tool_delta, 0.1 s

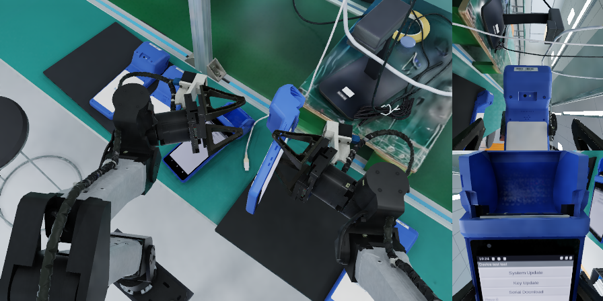R 87 579 315, -78 2 62, 0 100 -3, 80. L 21 579 379, 98 1 18, 0 -100 3, 93. Camera 811, 0 88 48, 100 0 0

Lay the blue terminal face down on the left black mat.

R500500500500500500485 L504502532500512501501
